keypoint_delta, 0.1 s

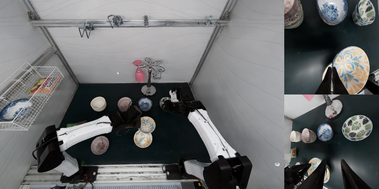R 152 595 394, -36 79 51, 91 41 1, 39. L -31 670 318, 35 85 38, 94 -32 -14, 5. Camera 798, 0 76 64, 100 0 0

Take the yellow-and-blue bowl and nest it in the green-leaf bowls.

R457493440521507513530506495 L502486504497493513506491511
